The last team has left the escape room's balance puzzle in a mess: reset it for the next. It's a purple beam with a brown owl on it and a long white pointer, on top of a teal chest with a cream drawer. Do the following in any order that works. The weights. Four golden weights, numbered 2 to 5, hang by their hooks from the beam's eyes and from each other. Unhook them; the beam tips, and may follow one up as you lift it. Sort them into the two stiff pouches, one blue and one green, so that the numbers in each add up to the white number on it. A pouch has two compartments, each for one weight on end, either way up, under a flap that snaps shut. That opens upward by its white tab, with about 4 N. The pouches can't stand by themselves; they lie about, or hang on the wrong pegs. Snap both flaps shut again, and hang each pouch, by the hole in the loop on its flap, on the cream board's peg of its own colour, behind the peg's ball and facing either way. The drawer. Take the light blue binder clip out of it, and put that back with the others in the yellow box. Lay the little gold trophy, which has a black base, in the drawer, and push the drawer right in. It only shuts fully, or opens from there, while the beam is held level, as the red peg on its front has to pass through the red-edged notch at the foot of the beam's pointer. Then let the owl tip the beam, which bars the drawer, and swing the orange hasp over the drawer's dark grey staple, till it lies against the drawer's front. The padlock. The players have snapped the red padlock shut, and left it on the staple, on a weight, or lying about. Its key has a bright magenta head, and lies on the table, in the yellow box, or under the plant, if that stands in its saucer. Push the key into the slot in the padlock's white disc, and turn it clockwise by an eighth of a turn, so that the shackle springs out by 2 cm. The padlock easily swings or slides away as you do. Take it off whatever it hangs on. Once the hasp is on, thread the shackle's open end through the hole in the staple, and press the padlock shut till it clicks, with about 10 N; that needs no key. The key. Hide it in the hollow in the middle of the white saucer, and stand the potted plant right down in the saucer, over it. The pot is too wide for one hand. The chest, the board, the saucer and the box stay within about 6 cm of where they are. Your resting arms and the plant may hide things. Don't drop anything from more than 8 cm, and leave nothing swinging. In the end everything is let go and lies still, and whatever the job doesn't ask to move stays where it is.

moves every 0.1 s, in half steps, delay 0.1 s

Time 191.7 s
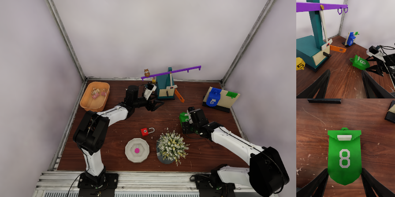C552 R565707361496585552599498512070 L519675388589525539544476414076

R498538506 L455482482539496533511
R496538509 L467490487527496524506
R496540509 L478502491513498516500
R496528509 L486510497503498510500
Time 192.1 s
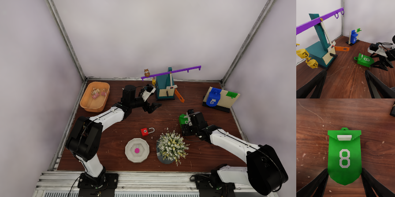C552 R565713360495585552599498513070 L514672386585528544547498412090

R496516509 L489512496498498506500
R496506509 L491508496
R498506506 L491504496
R499510502 L493502497
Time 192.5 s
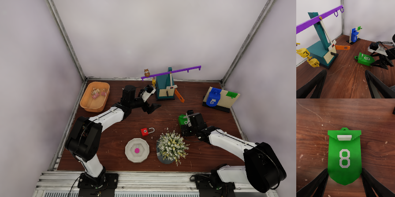C552 R565714361495584553599498513070 L513673386584530545547500412090

R499510502498500499516 L495498496
R500510500498500499516 L497494497
R503508499498500499511 L499494497
R503508497
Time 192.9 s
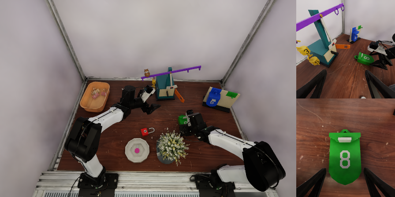C552 R564715362494584554599499513084 L513673386584531545547500412090

R502508494
R500506494
R501508498486498499500
R500510500475500497500
